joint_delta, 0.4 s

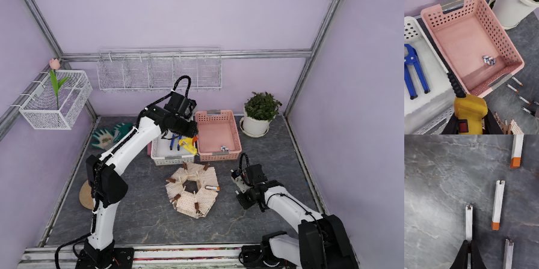R joints 13 68 29 -33 -6 -18, 216 -235 16, 28 18 -94, 53 -85 0, 6. L joints -36 122 127 -58 5 -12, 434 -23 218, 42 -43 -80, -47 -86 21, 29. Camera -136 -53 874, 64 -1 -77, -2 -100 0

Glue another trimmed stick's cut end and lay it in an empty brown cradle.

R491459551404498489494 L500500500500500500471
